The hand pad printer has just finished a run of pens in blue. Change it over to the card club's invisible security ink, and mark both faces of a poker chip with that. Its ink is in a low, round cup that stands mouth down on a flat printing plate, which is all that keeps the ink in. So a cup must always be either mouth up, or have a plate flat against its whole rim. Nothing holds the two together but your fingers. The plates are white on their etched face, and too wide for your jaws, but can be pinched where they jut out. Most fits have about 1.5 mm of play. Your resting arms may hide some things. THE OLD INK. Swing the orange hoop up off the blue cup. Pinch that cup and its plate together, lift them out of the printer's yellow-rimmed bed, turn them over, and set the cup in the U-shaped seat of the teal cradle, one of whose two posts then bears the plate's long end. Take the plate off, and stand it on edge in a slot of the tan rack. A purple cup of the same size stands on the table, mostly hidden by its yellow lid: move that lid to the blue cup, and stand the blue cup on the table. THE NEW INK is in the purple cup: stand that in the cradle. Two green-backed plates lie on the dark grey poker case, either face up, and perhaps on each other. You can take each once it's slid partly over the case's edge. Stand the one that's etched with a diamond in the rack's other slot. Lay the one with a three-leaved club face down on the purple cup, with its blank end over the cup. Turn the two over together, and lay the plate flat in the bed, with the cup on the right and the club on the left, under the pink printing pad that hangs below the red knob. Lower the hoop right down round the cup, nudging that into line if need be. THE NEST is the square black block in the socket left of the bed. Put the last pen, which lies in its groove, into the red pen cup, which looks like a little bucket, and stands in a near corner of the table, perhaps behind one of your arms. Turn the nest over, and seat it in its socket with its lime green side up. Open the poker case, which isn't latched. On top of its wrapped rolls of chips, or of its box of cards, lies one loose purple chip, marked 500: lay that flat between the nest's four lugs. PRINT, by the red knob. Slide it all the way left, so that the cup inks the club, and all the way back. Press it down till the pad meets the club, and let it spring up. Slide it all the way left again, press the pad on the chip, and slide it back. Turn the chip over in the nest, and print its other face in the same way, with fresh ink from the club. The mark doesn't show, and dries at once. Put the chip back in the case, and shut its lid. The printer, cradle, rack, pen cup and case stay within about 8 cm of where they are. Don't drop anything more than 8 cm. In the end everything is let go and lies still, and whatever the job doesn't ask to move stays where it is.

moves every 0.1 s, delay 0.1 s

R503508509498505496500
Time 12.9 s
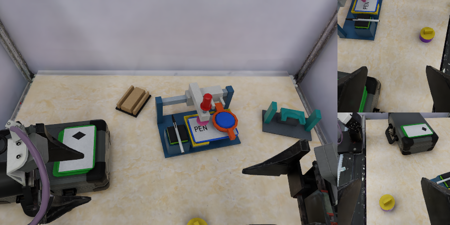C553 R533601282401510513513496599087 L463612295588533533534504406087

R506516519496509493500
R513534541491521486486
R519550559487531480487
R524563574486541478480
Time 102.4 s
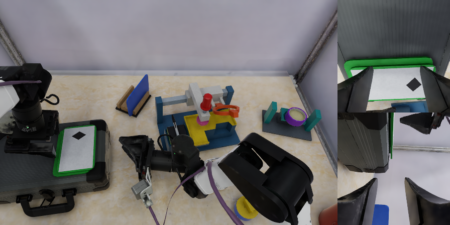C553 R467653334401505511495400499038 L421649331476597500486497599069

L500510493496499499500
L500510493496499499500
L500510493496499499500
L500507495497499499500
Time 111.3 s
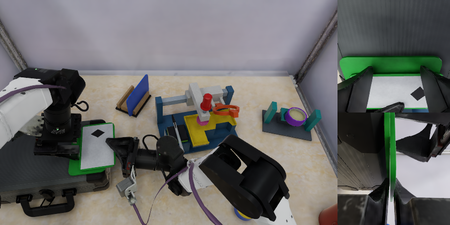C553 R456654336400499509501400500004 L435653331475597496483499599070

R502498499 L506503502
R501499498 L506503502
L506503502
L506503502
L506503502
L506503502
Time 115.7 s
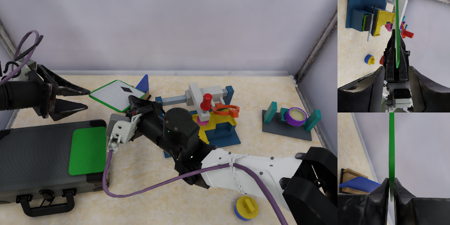C553 R474619351422497563533413537004 L453608340568548556532413537035

R500504501 L499503501
R500504501 L500503501
R500503501 L500503501
R500503501 L500503501
R500503501 L500503501
R500503501 L500503501
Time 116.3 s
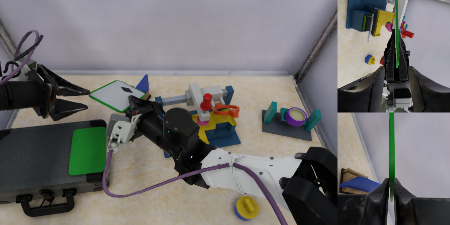C553 R474620351422498563533413538004 L453608340568548556532412536035

L500503501
L500503501
L500503501
L499503501
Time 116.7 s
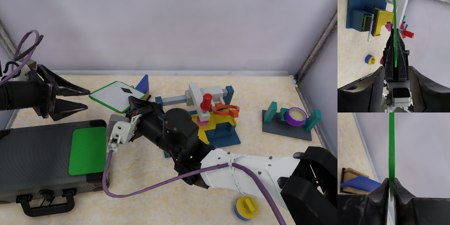C553 R474620352422498563533413538004 L453608340568548555532413536035

L499502500
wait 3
L502502501
L504503503
L509506507
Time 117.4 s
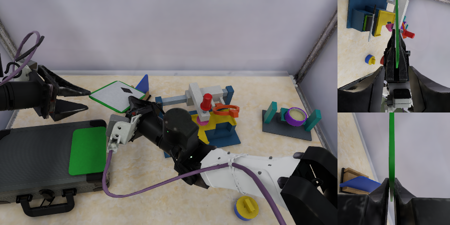C553 R474620352422498563533413538004 L453609340568548555532413537035

L511508512
L511507512
L511506513
L508503513502498501500
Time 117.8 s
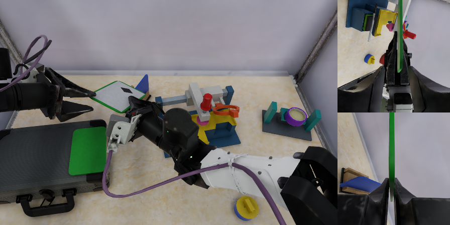C553 R474620352422498563533413538004 L456611342569549553531413539035

L508502513503498501500
L507503512502498501500
L506503511503498502500
L506502510503498502500
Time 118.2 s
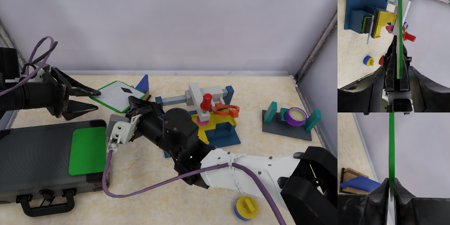C553 R474620352422498563533413538004 L458613344569549553531413539035

L507503510503498502500
L505502509502498501500
L503501508
L501500507
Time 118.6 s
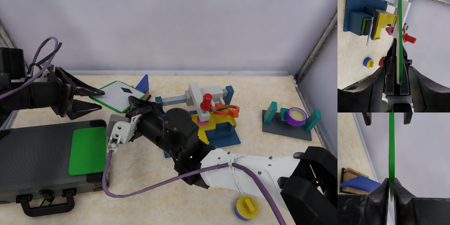C553 R474620352422498563533413538004 L460614345569549554531413539035

L501499506503499502500
L501499505503499502500
L501499505503499502500
L501499505502499501466
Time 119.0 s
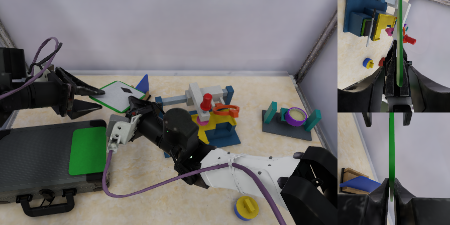C553 R474620352422498563533413538004 L460614346568549554531413539035

L501499503502499501466
L500499502501500501478
R500498500
R501498500
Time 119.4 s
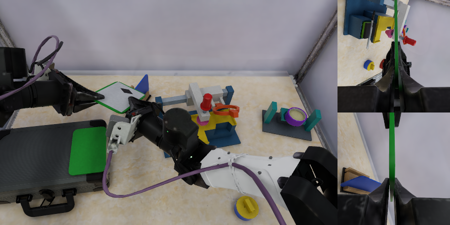C553 R474621352422499563532413538004 L460614347568548555532413537004

R500498500
R500498500
R500498500
R501498500
R501498500
R500498500
R500498500
R500498500
R500498500
R500498500
R500498500
R500498499
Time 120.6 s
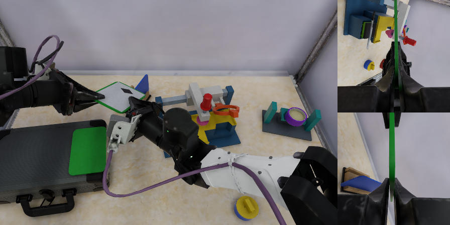C553 R474621352422499563532413538004 L460614347568549555532413537004

R500498499
hold
R500498500500500500523
R500498500500500500523
R500498500500500500520
L501497500
R500504499 L502496500
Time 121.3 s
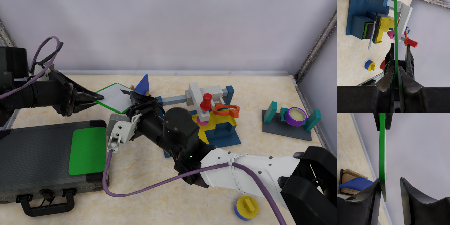C553 R474619352422497563533413537025 L460615347566551555532414540004

R500504499 L502496500
R500504499 L501496500
R505504495 L501496500
R510504491 L501496500
R521506480 L502486506506503503498
R531509470500500498500 L502477512510504507498
R525523466505496494500 L500462528522508519498
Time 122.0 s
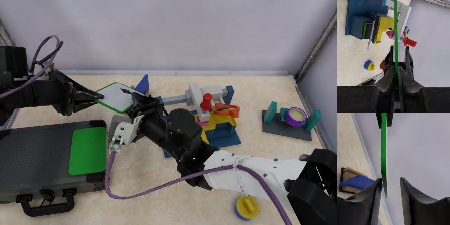C553 R477619349422498563533413538025 L460613348567549556533413537004

R512533467510493491500 L499458539530511530498
R488554470517487485506 L499476549536514540498
R470571470522482480506 L497499553538514547498
R458583469525479477508 L494539554536513551498
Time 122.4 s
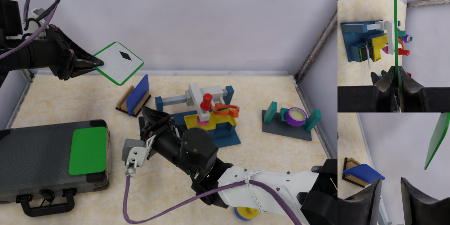C553 R481626341419498559524408530029 L461595361562544565555417504004

R457587467527478477500 L491564556535512553498
R468563471525481483500 L489582556535510551498
R476539476522484490500 L489590557536509548498
R485512485516490496500 L489593553533508542498
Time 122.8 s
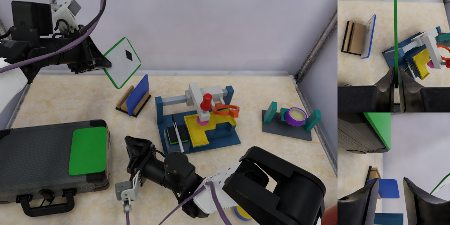C553 R470653334410509543497401514034 L461612375551550570583452473004

R489497491512493501500 L491588551531507537498
R493497492507496501500 L492570541527504528498
R495503493503496500500 L493554532523502521498
R497509493501497499500 L494530522518500513498
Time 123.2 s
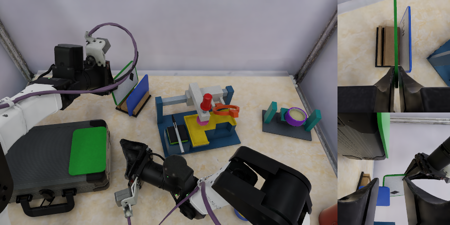C553 R467652333408504539497400501034 L459643385542552575590486459004

R497511493500497499500 L496513516514499508498
R498510494 L496503511511499505498
R498509495 L497501506507499504498
R500505497 L497504503504498504498
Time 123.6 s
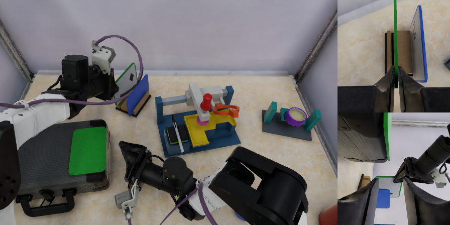C553 R466653331407504537496400500034 L458648390540546579590496457004

R501502499 L497508500502498503498
R501502500 L497509499501498503498
R502503500 L497509499501498503498
R501503500 L498509499500498503498
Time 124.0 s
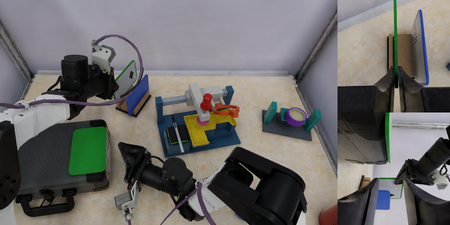C553 R466653331407503537496400500034 L458647390539544581590498457004

R502503500 L499505500
R502503500 L500502500
R502503500
R501503500
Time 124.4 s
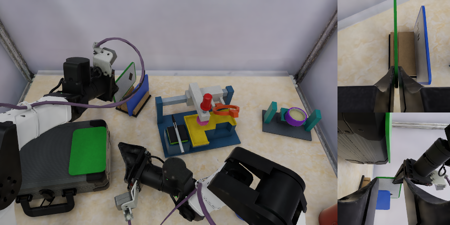C553 R466653331407503537496400500034 L458649390538544581591501458004

R501503500
R501503500
R501502500
R501502500 L500503500
R501502500 L500505501
L500511501500501499498
L500516502
L500519501
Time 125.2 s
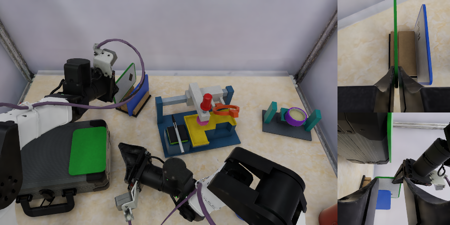C553 R466654331407504537496400500034 L458651390537545581591501458004

L500517502
L500510502
L500505502
L500503502
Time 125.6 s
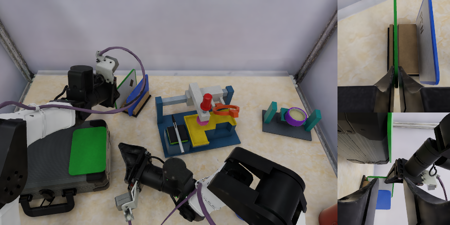C553 R466654330407504537496400500034 L458657390537546581591500458004

L500505502
L500506502
L499507501
L499507500
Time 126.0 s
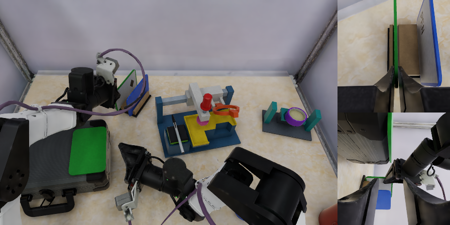C553 R466654330407504537496400500034 L458658391538545581591501458004

L499504500
L499503500
L499502500
L499503500
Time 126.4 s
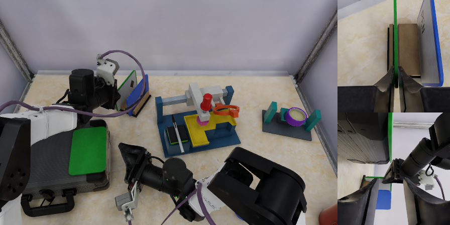C553 R466654330407504537496400500034 L458659391538544581591501458004

L499502500
L500502500
L500502499
L501502499
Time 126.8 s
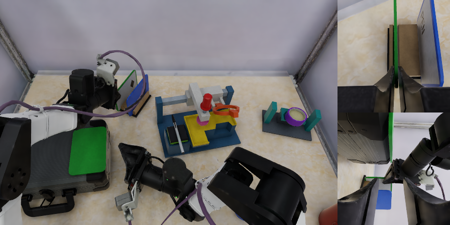C553 R466654330407504537496400501034 L458659391538544582591501458004

L501502498
L501502498
L501502498
L501502499
L501502499
L501502499499501500532
L500502499499501500532
L500502499499500500527
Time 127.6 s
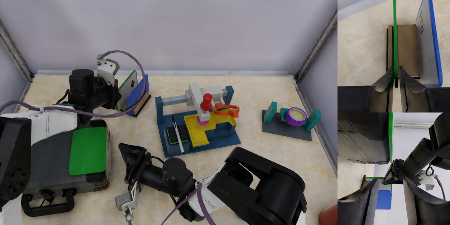C553 R466654330407504537496400501034 L459659391539544581590500457020

hold
hold
L498499500
L498499500
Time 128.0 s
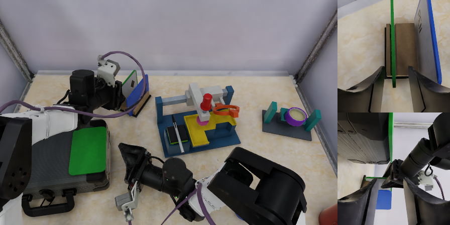C553 R466654330407504537496400501034 L459660390540544580590500456034

L495494495
L492490490
L486479476498497499500
L480464466497496498500
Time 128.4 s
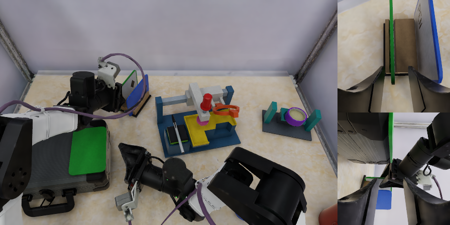C553 R466654330407504537496400501034 L459663388540547579590499456034

L475448462490487491500
L472440464484479485500
L472451461473469480509
L472469456463462477509
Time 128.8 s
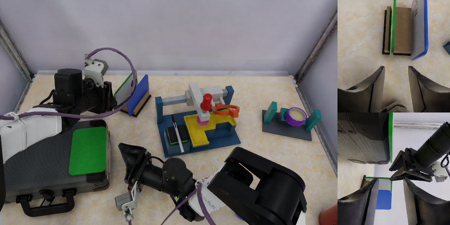C553 R466654330407504536496400501034 L454651377536552578593488465035

L471479454458455476512
L469481452457450477506
L467483447459445480509
L466483445460442483505
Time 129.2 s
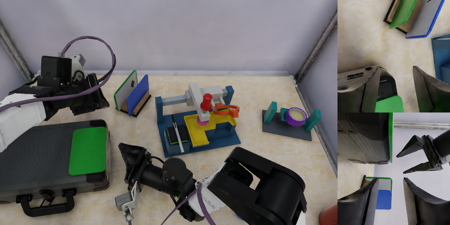C553 R466654330407504536496400501034 L447646366523573565592462510049

L466485442463439487509
L465486441465438490506
L464491439468436495510
L463493438469435500506
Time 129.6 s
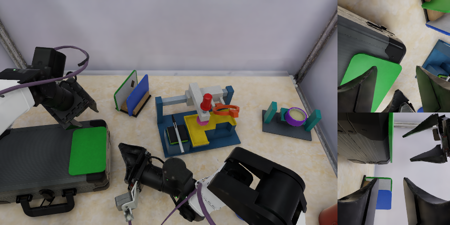C553 R466654330407504536496400501034 L441645352506591542566465567058

L463496438472434505509
L463497440475435510506
L466499449480445512506
L470499457484456512500
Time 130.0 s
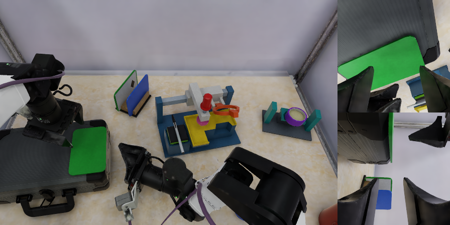C553 R466654330407504536496400501034 L434646336489599513517489598068

L477497471490471510500
L482496480494482508500
L485496486496490507500
L487495488497494506500
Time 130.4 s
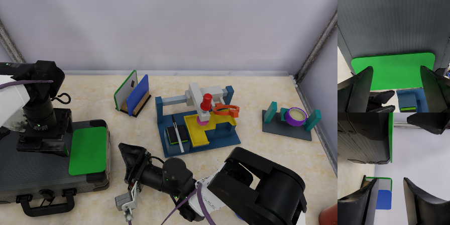C553 R466654330407504536496400501034 L431646331482598501491497600070

L488495489497496506500
L488495489497497505500
L490495490497498504500
L493496493498499503500
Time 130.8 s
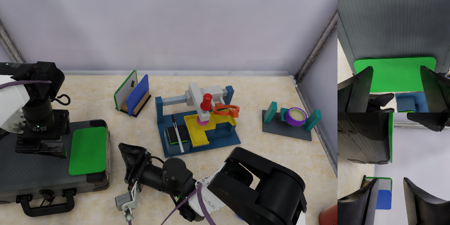C553 R466654330407504536496400501034 L429646329480598499487499599070

L496496496
L499496499
L501496501
L501497502
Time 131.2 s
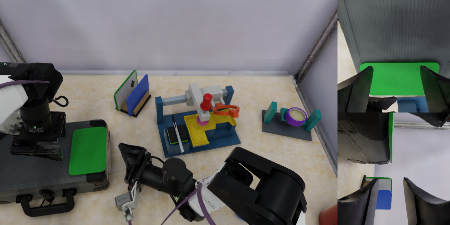C553 R466654330407504536496400501034 L427646327477597496486501599070

L502499503
L502499503
L502499503
L501499503
L501500502
L501501501
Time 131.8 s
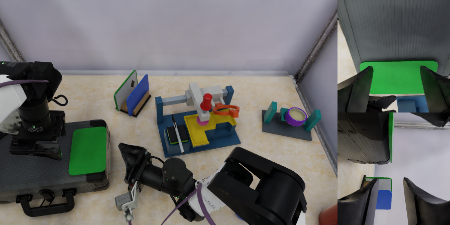C553 R466654330407504536496400501034 L427645327477597497486500599070

L501501501
L501501501
L501501501
L501501501
L501501501
hold
L501501501
hold
R498500501 L501505501
R496501502 L501509502
R489501505500500502500 L501517502500499500500
R483501509501499503500 L501525501
R477501512501499504500 L500528498
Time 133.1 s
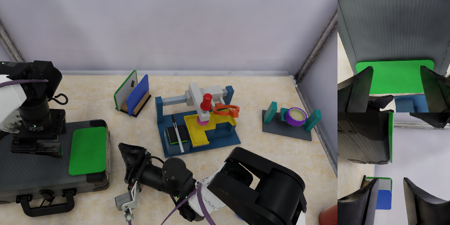C553 R466654331407504537496400501034 L427646329477597499486497599070

R474501512502499505500 L500527497
R478500508501499504500 L501520498
R482499506501498504500 L500516497
R488498503501499503500 L500512496
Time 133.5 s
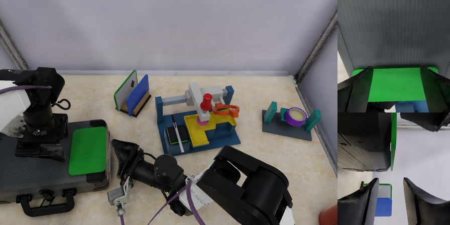C553 R460655334407501536499400500034 L427650329477597499486497599070

R491498503 L500512495497499500500
R494499502 L500513494496499500500
R494498501 L500514493496499500500
R494498501 L500515494496499500500
